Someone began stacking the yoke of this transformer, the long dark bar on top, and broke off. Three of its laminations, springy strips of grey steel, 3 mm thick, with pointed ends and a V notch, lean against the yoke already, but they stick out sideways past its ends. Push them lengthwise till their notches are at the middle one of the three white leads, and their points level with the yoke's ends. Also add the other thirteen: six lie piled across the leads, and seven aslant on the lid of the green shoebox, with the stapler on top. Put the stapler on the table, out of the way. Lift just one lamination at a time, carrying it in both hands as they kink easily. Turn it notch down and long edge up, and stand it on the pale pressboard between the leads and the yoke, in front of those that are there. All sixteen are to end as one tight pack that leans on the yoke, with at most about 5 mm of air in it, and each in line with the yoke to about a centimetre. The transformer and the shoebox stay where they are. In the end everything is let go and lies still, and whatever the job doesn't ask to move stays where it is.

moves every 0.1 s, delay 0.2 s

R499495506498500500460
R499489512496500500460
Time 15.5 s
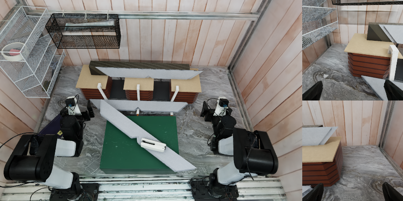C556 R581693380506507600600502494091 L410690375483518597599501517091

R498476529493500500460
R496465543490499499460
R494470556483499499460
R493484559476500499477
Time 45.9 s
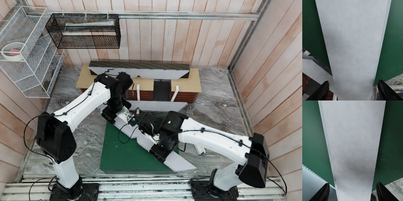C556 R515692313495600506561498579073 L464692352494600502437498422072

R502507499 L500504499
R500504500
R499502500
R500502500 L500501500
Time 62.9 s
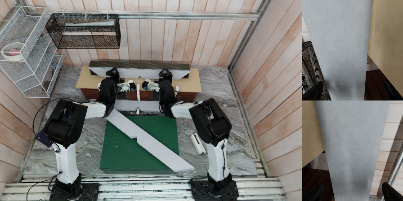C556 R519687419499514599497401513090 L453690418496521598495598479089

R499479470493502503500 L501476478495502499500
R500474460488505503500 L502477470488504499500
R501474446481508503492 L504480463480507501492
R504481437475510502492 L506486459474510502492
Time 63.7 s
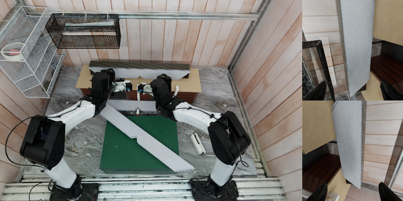C556 R515675397503539592507408539076 L453675404503543590492590457077

R519513415466517501500 L508515444465516508500
R521515411466517501500 L508519440465517509500
R521515410467518503500 L509519438466517510500
R519514409467518505500 L509517437467518510500
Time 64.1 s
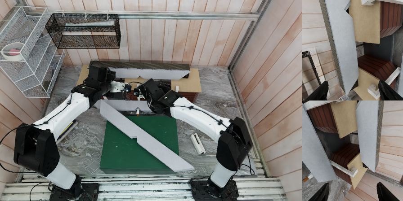C556 R514676377511564576518423562074 L455675394510567573482574435074

R517513410468518506500 L511516436468519511500
R516512410468518507500 L511519436468519512500
R514509410469518508500 L511523436467518514500
R513505411470518510500 L510524435466518515500
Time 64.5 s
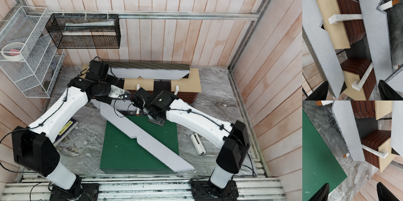C556 R514681353514584553533446577074 L458675380512584553466554423074

R511502415472517512500 L509522436467517515500
R512503418473517512500 L506520437469516516500
R513509428473514510500 L504520443471514516500
R512513437474512509500 L501519449472512516500
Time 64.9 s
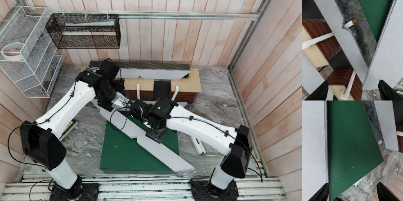C556 R512683331505595530550471581074 L463680366507596528448527419074

R511512452479509506500 L497516460477508514500
R509508463484506505500 L494513467481506512500
R506503474489503503500 L492507474487504508500
R507500481493502501500 L493503479490504506500
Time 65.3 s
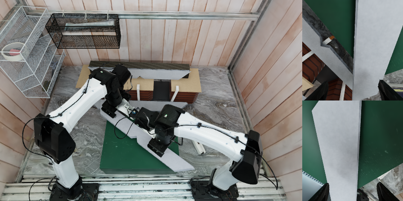C556 R514687318499599511560492579074 L466685357498600510440506420074

R509499485495500499500 L494501483492503504500
R510500487496500498500 L495501485493503504500
R511499488496499498500 L495502486494503504500
R512499488496499498500 L495502486494503503500
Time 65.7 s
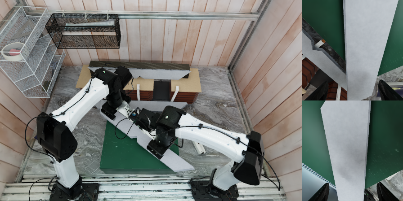C556 R512687316496600508562496578074 L465685356496600507440503420074

R511499489497499498500 L496502487494503503500
R509499492497499498500 L497502490495502502500
R506500495498500498500 L498502493497501501500
R504501498 L500501497
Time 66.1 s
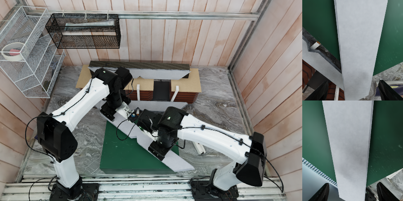C556 R514687314496600506561498579074 L464686353493600503438498422074

R502501499
hold
hold
hold
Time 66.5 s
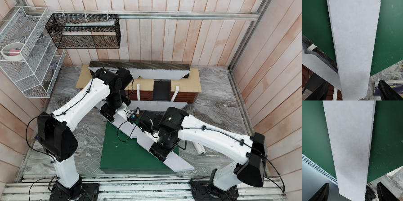C556 R515687313498600505561498579074 L464686352493600502438497422074

hold
R498506501 L499505500
R497511501 L498511500
R494514501 L497513501
R491513503502500502500 L497511503503500498500
R490511504502500503500 L498506505504500497500
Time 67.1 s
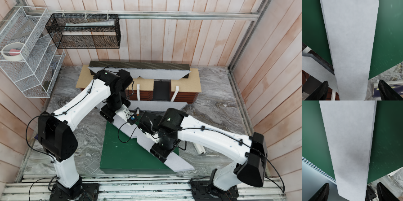C556 R516690312500600504562497579074 L463690351491600499437493422074

R491510504502500503500 L500502506505500497500
R492508504502500503500 L501497506505500496500
R493506504 L500497506505499497500
R493504503 L500496505504499497500
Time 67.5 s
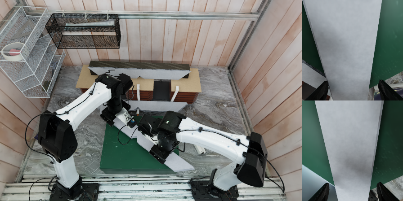C556 R515693312499600504562498579074 L463693351491600499437494423074

R494503503 L500495504504499497500
R494503503 L499494504504499498500
R495503503 L499495503503499498500
R495502503 L499494503503499498500
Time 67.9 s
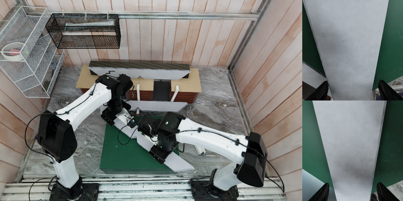C556 R515694312498600505562498579074 L463694351492600500436494423074

R495502502 L499495503503499498500
R496502502 L499495503503499498500
R496502502 L499495503503499498500
R496501502 L499495503503499498500
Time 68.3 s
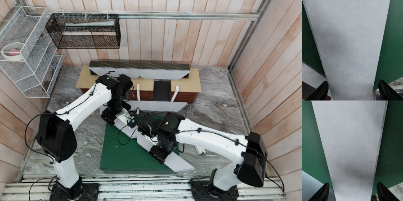C556 R515694313498600505562498579074 L463695351492600500436495423074

R497501502 L499495503503499498500
R498501501 L498495502503499498500
L498496502
L499499502
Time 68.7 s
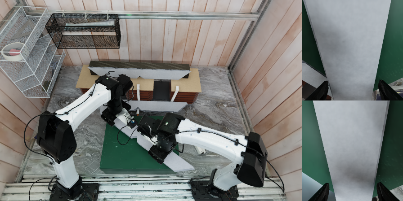C556 R513694313496600506562498579074 L463694351493600502437497423074

R501502500
R501502500 L501502500
L500502499
L500502499
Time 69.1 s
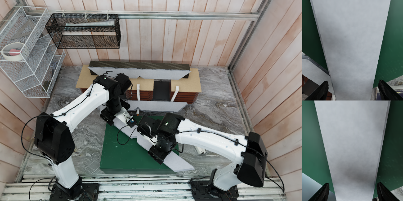C556 R514695313496600506562498579074 L463693352494600503437499422073

hold
hold
hold
R500501500500500499476 L500501500499500500476
R500501500500500499476 L500501500499500500476
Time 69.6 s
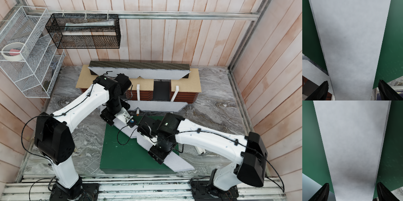C556 R514695313496600506562498579074 L463693352494600503437498422073

R500501500500500499487 L500501500499500500487
R500501500499500500492 L500501500499500500491
R500500500499500500492 L500501500499500500491
R500500500499500500492 L500501500500500500491
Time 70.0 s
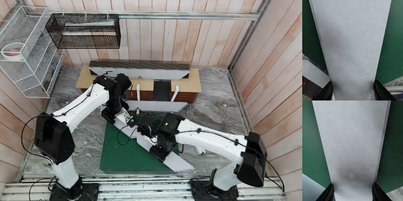C556 R514695313496600506562498579059 L463693352494600503437498422059

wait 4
R501498500500499499490 L500499500
R502496500 L499496499499500501490
R507488507504498493490 L500488505503499497490
R512479515509496489490 L500480511508498494490
R515466529518494483490 L500467522517496488490
R520458542526490478490 L501456531525493483490
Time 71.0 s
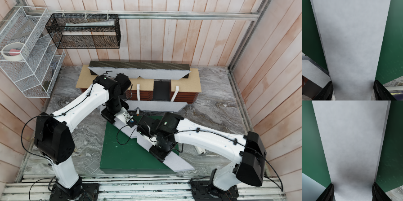C556 R514693314499600505562496579059 L463693353496600503437500422059

R517458552531487477490 L499452537529491480490
R514461557531486478490 L499455541530489480490
R510469567532484481490 L499464548531488481490
R505473576532482482490 L499470555532486481490
